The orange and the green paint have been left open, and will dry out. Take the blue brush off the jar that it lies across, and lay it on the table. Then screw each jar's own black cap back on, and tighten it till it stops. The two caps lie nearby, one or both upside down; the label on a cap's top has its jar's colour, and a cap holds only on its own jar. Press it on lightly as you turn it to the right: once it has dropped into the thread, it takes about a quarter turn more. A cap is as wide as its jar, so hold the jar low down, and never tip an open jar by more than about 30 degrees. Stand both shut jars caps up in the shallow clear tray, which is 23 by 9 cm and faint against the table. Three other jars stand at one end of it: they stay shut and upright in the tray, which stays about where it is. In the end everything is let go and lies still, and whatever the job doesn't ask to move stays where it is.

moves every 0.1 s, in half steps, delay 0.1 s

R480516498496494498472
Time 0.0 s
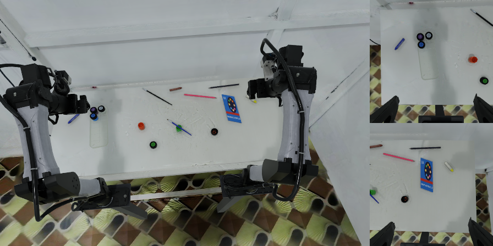C562 R569660366498586551599496511092 L398663358505591542600493505092

R460532497492488495472
R428556494489478491486
R412566493487474489500
R405574489485472487500
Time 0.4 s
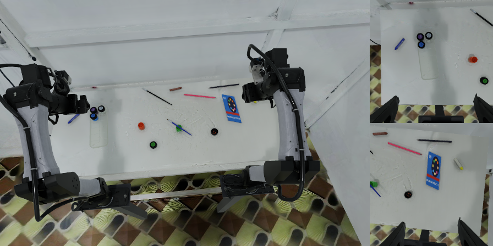C562 R560668366494589544597495522064 L398663358505591542600493505092

R406576491485474487500
R406580493485474487500
R404584495483476487500
R404586495481474486500
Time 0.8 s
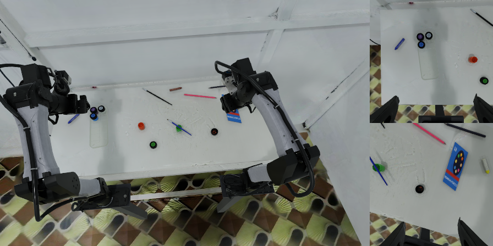C562 R542681364492594534590492543064 L398663358505591542600493505092

R402584496481474486500
R402586496483474487500
R400586494483472487500
R400586492481472486500
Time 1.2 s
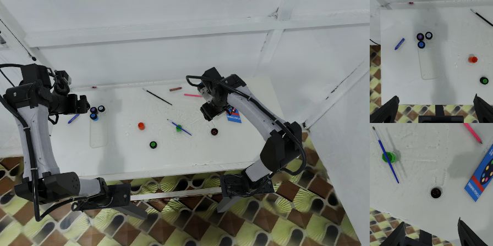C562 R525696363494598521580492560064 L398663358505591542600493505092

R398584494481470486500
R392578500485470491500
R383568505488468495500
R399552506490472497500
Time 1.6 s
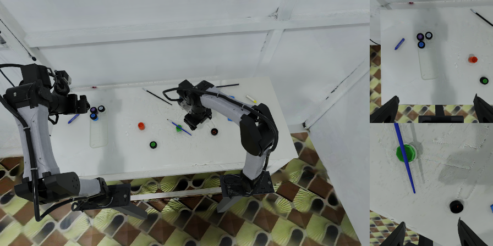C562 R510712360503600507568493573064 L398663358505591542600493505092

R415540507492476499500
R445514510498484504500
R465498507500490506500
R477488508502494506500
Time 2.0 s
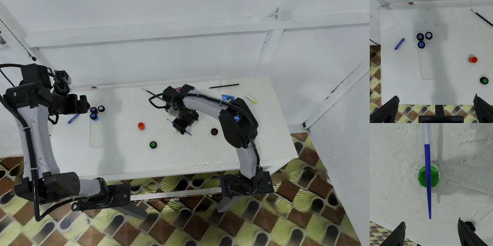C562 R500720361506600502559494580064 L398663358505591542600493505092

R479488508502496506500
R481490507502496506500
R481492507502496506500
R486494503
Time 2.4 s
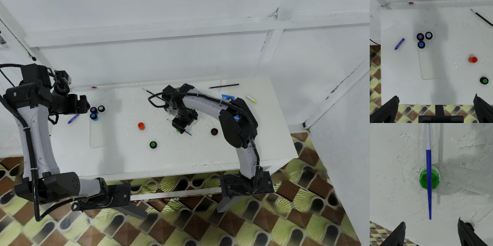C562 R498719362504600503559495581064 L398663358505591542600493505092

R490496499
R496500500
hold
hold
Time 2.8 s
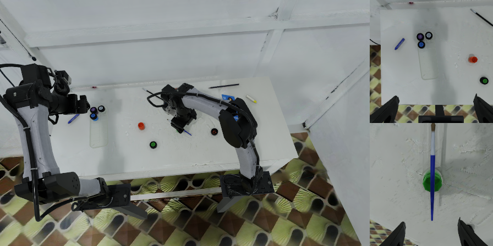C562 R497719362503600503558496582064 L398663358505591542600493505092

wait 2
R500506502
R500512502
R500526500
R502536500
R508546495
R515554489494500494500
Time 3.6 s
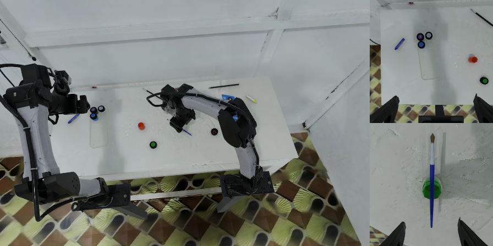C562 R495721363501600505558495582064 L398663358505591542600493505092

R515550489494500494500
R515544489494500494500
R515534489
R515530489
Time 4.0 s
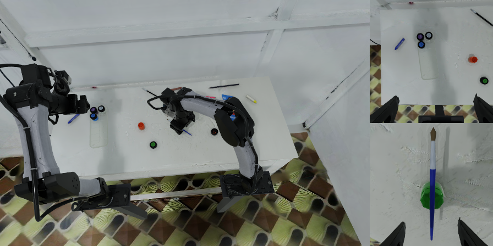C562 R495726363502600504557495582064 L398663358505591542600493505092

R515524489
R515520489
R513518489
R513518489
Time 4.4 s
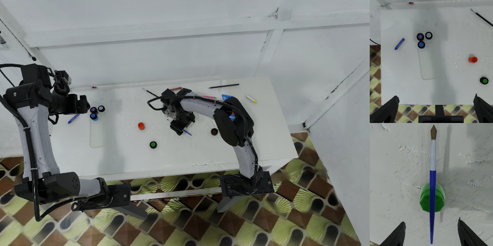C562 R496728363502600504557496582064 L398663358505591542600493505092

R511514493
R506508496
R504504498
hold
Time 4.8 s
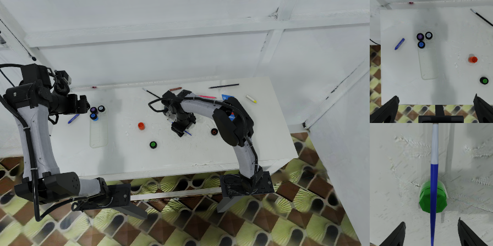C562 R497730362503600503557496582064 L398663358505591542600493505092

hold
hold
hold
R500498502502500500491
R500498502502500500491
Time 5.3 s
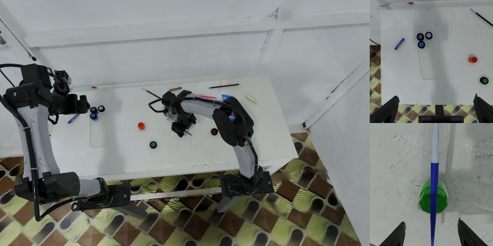C562 R497730362504600503557496582060 L398663358505591542600493505092

R500498500502500500482
R500498500500500500482
R500496500500500500482
R500496502502500500482
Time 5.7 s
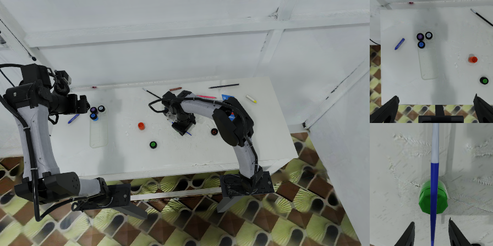C562 R497730362504600503557496582038 L398663358505591542600493505092

R500496502502500500482
R500496502500500502482
R500496500500500502486
R498496500500500502489
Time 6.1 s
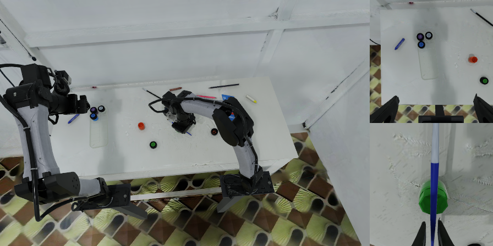C562 R497730362504600503557496582006 L398663358505591542600493505092

R498496500502500500493
R500496500502500500494
R500498502500500500495
R500496500500500502495
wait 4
R502470504
R503442510
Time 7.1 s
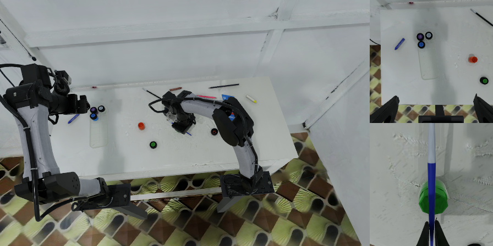C562 R497730362504600502557496582006 L398663358505591542600493505092

R518450558
R525466614507500509495
R528508606508502507495
R523554566
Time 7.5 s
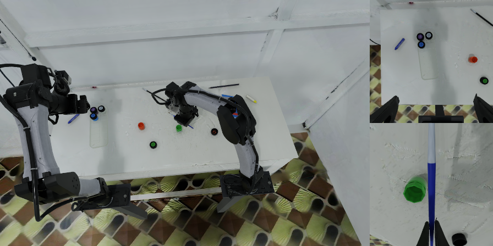C562 R501723370502600504559496581006 L398663358505591542600493505092

R508576523494494496495
R504576500492494493495
R507564492492496493495
R507552492492498493495
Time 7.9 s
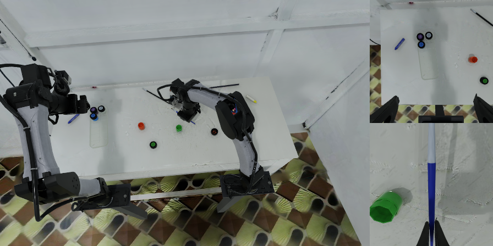C562 R502731376501600506558495582006 L398663358505591542600493505092

R504540494494500494495
R504534496494500494495
R506530494494500494495
R506530494494500496495
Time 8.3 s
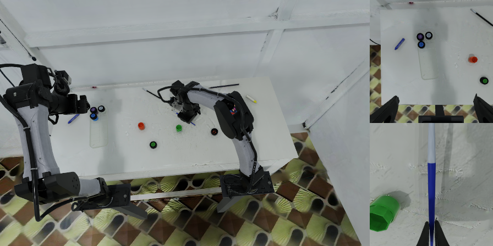C562 R502732376501600505557495582006 L398663358505591542600493505092

R506530494494500496495
R506528496494500494495
R504522496494500496495
R502512498
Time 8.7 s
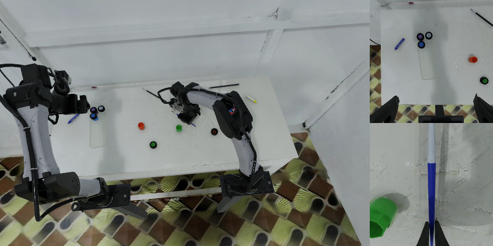C562 R503735376502600504557496582006 L398663358505591542600493505092

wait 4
R498498502
R498498504
R498498502
R498498502
R498498504
R498498504
R498498504
R498498504
hold
